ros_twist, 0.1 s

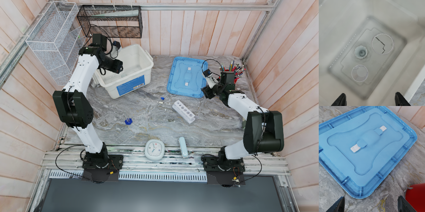R 398 -245 126, 72 27 -64, 51 -82 24, 64. L 450 256 218, 52 -18 -84, -36 -93 -3, 58. Camera -193 0 880, 52 3 -86, 2 -100 -1

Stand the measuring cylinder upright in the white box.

right_twist: {linear: {x: 0.006, y: 0.091, z: 0.012}, angular: {x: -0.20, y: 0.41, z: 0.56}}
right_gripper: {position: 0.054}
left_twist: {linear: {x: -0.219, y: -0.022, z: -0.027}, angular: {x: -0.09, y: -0.09, z: 0.08}}
left_gripper: {position: 0.058}
